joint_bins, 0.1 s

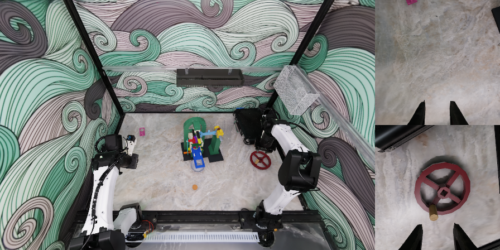R joints -8 102 83 -69 8 13, 328 -374 115, 3 -15 -99, -37 -92 13, 39. L joints 11 58 59 -64 9 17, 233 324 189, 46 -7 -88, -14 -99 0, 30. Camera -126 57 887, 64 0 -76, 0 -100 0

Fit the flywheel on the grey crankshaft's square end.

131 122 120 134 140 129 108 128 128 128 128 128 128 84
